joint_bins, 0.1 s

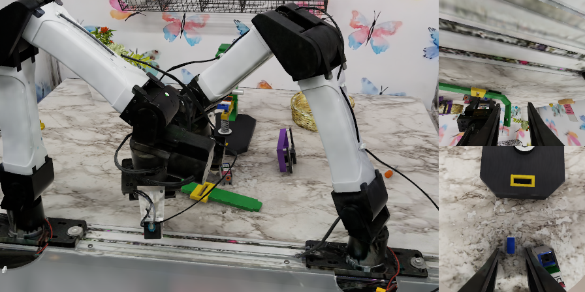R joints 60 116 71 -31 27 60, 257 15 16, 51 -2 -86, -3 -100 0, 39. L joints -96 94 56 -64 -27 67, 59 79 67, 49 13 -86, -24 97 1, 38. Camera -722 -154 617, 87 12 -48, 14 -99 0

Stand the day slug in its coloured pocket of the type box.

128 128 128 128 128 128 108 128 128 128 128 128 128 105
